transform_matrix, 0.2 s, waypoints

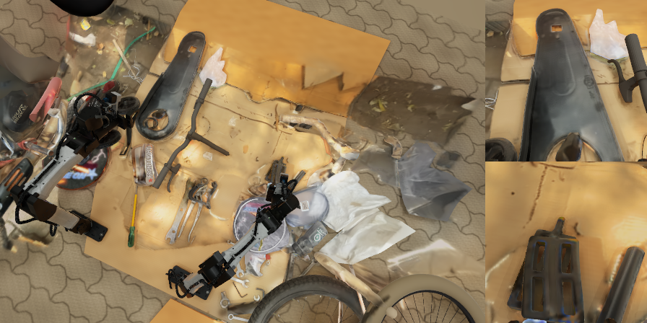R 568 -448 128, 76 15 -63, 24 -97 5, 50. L 556 258 267, 89 -3 -45, -3 -100 0, 81. Camera 374 -357 1244, 18 9 -98, 45 -90 0
right matrix: 0.605 0.241 0.759 0.568 0.192 -0.969 0.155 -0.448 0.772 0.052 -0.633 0.128; gripper: 0.050
left matrix: 0.449 -0.035 0.893 0.556 -0.013 -0.999 -0.032 0.258 0.893 0.003 -0.449 0.267; gripper: 0.081

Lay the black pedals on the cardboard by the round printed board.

right matrix: 0.638 0.247 0.729 0.569 0.152 -0.969 0.195 -0.444 0.755 -0.014 -0.656 0.102
left matrix: 0.462 -0.038 0.886 0.556 -0.015 -0.999 -0.034 0.259 0.887 0.002 -0.463 0.267
